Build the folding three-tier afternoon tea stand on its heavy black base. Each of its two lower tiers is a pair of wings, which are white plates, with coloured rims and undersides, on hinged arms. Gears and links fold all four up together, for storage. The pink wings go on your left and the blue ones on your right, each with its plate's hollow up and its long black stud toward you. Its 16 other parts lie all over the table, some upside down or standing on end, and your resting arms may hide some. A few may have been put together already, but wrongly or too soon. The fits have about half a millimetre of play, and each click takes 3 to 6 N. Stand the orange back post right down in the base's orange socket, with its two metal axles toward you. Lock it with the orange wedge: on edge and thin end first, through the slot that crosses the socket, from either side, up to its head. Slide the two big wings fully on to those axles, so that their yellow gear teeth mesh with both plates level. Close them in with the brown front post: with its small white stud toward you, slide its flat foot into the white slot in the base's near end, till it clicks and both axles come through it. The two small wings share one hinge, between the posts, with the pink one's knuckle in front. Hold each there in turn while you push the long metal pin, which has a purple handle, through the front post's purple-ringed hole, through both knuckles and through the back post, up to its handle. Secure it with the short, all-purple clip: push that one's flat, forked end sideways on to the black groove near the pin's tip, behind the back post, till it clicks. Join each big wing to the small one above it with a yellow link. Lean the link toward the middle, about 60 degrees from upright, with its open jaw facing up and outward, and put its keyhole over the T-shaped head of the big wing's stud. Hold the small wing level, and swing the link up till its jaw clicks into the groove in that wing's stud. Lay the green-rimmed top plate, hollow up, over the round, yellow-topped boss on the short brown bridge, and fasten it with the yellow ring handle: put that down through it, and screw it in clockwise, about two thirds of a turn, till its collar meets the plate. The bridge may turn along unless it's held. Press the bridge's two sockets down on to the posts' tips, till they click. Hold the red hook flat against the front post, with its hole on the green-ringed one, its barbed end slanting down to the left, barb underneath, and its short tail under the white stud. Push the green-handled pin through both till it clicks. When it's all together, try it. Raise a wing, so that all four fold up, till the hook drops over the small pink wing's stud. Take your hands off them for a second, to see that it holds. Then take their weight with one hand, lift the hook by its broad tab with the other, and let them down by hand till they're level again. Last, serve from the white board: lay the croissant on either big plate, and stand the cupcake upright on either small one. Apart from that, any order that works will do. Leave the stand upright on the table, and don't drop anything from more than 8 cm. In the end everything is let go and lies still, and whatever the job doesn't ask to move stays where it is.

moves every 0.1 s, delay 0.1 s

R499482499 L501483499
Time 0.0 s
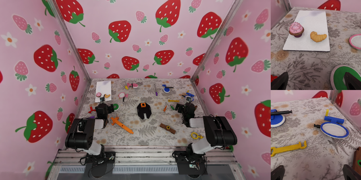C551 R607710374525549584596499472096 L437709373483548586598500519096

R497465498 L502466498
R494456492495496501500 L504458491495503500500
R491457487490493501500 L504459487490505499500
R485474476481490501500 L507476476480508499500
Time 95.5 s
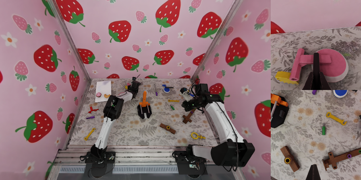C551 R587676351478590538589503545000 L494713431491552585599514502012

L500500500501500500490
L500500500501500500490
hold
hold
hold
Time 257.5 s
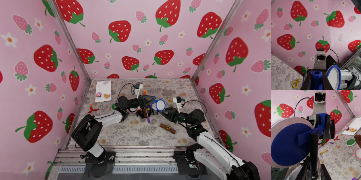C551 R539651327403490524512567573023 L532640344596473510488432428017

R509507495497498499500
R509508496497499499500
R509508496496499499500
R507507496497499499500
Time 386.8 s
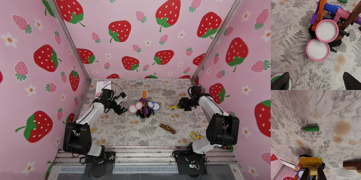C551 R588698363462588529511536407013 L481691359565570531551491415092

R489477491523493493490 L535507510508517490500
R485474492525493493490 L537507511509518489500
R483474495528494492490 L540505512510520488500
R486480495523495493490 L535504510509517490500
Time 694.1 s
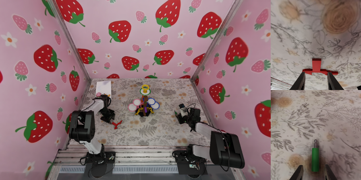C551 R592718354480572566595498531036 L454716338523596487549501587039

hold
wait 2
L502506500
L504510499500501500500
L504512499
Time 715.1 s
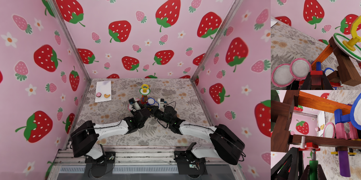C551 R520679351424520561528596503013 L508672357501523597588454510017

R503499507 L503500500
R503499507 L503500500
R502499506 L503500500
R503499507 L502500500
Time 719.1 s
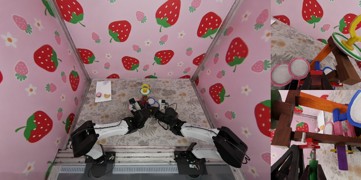C551 R522678349425520563528596503013 L509672357503523597588453509017

R497499506
R497498506
R497496505
R497496505
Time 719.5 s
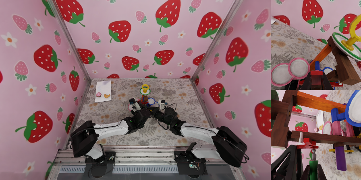C551 R522679349425521563529596502013 L509672357503523597588453509017

R497496505
R497496506
R497495507
R497493508
R497494508
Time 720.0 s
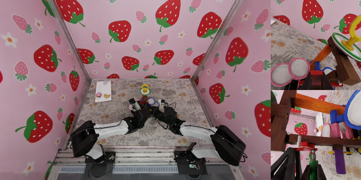C551 R521680350426522563529596501013 L509672357502523597588453509017

R498495509
R499495510 L502501500
R500494510503501500490 L502501499
R501493509503502501490 L502501499
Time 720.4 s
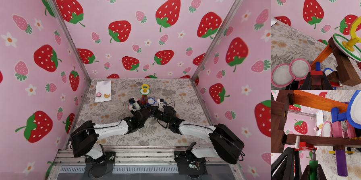C551 R520680351424523561529596501013 L509672357501523597588453510017

R501492506504502501490 L501501500
R500492504504501501490 L501501500
R500492504504501501490
R500492504504501501490
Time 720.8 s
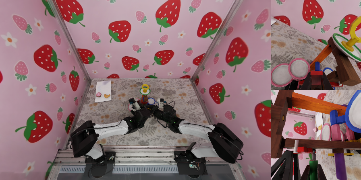C551 R520681352425523561530596501013 L509672357502523597588453509017

R500492504504501501490
R500492503503501501490
R500492503503501501490
R500492503503501502490
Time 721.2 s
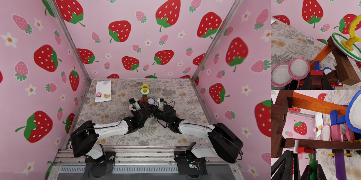C551 R520681352425523561530595501013 L509672357503523597588453509017

R500492503502501502490
R500492503502501502490
R500492503502501502490
R499496500501500501490
R499500497500499500490
R499501492
R499502488
R500501486
R502500484500500499490
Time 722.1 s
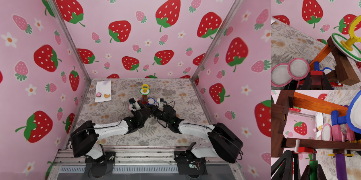C551 R520680352425522562530595502013 L509671357503523597587452509017

R503499482500500499490 L499503499
R504499481500500499490 L498505499
R503499485 L498505499
R503498489 L498505500
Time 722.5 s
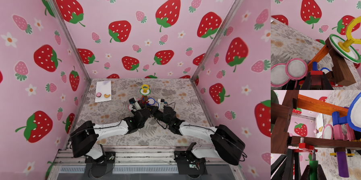C551 R520679351427522565531595503013 L510670357504522598587451508017

R503500494 L498505500
R502510495497499497490 L499503500
R501517497495499496490
R500520497494498495490
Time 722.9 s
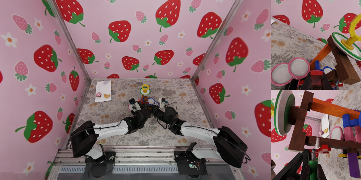C551 R521673351426515566526596508013 L509672357503524597588454509017

R500522496493498495490
R500524494493497494490
R500525491492497494490
R499526491492497494490
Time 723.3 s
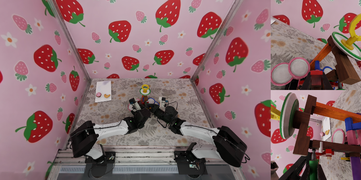C551 R521672352427513567526596509013 L509672357503524597588453509017

R499526491492497494490
R499526491492497494490
R500526491492497494490
R500525492493497494490
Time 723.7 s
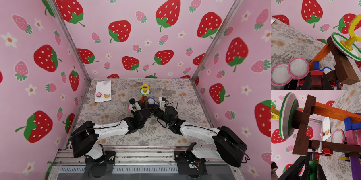C551 R521672352427514567526596508013 L510672357503523597588453508017

R501522493494498495490
R501517494495498496490
R501512496496499497490
R501510497497499498490 L500497500
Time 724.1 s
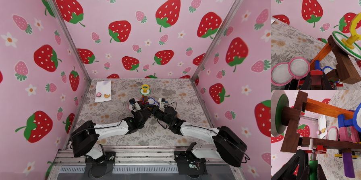C551 R521676351427519566529596505013 L509673357503523597588454508017

R501508497498499498490 L500496500
R501508498 L500496500
R501507499 L500495501
R501506499 L501494501501500497490
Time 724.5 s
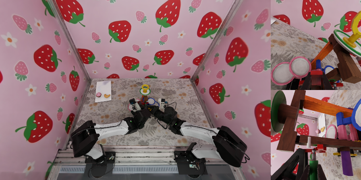C551 R521677350426520564530595505013 L509673357503524597589455509017

R501504501 L501495501501500497490
R500496503 L500496500
R499487505503501503490 L500497500
R499486504504501504490 L499498500
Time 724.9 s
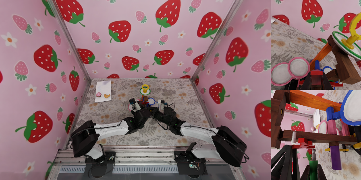C551 R521682349426526562533594500013 L510672357503523597588453508017

R498486504504501504490 L499498500
R498491502502501502490
R499497501501500500490
R500502500499500501490
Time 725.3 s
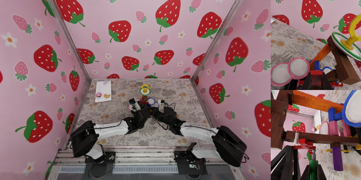C551 R521681349426525563533594501013 L509672357503523597588453508017

R500505499
R499505498498499505490
R499504496498499508490
R499503495497499511490
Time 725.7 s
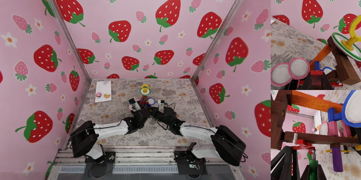C551 R521682349426524563531595501013 L509672357503523597588453508017

R498500495498498513490 L500501500500500499490
R497496495499498515490 L500501501500500498490
R496495493499498516490 L500501501500501497490
R497493493500498516490 L500502501501501496490
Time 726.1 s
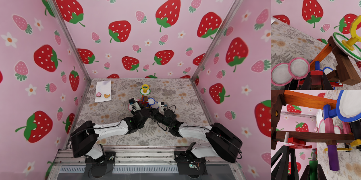C551 R521684349425519563522597498013 L509672357503523597588452509017

R497491494500498516490 L500502500501501495490
R498488495501498514490 L500504500501502495490
R499485496503499511490 L499506500500502496490
R500484496504499508490 L499506500500502496490
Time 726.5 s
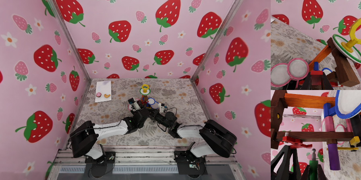C551 R521683349424510564510599497013 L509671357504522597586449508017

R501486496503500505490 L499506500500501496490
R501491496502500502490 L499506500500501496490
R501493498 L499505499500501497490
R502494500 L499505500
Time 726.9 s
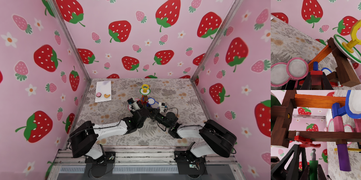C551 R521680348423504564506600500013 L509672358505522597584447508017

R501496503 L499505499
R500496503 L499505499
R500496503 L500504499
R499496502 L500503500
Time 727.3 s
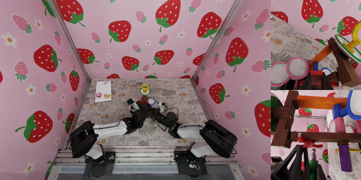C551 R521679349424504565506600500013 L508672357506522597584446508017

R499497501
R498497501
R498497501
R499498501
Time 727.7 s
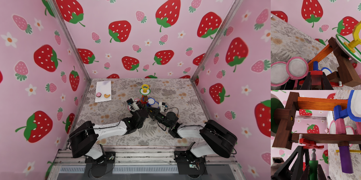C551 R521679349424504565505600501013 L508673357506522597583445507017

R499499500
hold
hold
hold
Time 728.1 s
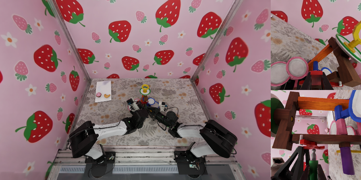C551 R521679350423504564505600500013 L508673357506522597583445507017

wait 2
R500498499
R500497498
R500496497
R501496498
R501497501
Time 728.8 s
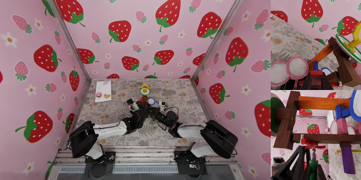C551 R521678349423504564505600501013 L508673357506522597583445507017

R501499502
R501500503
R500500503
R500500502
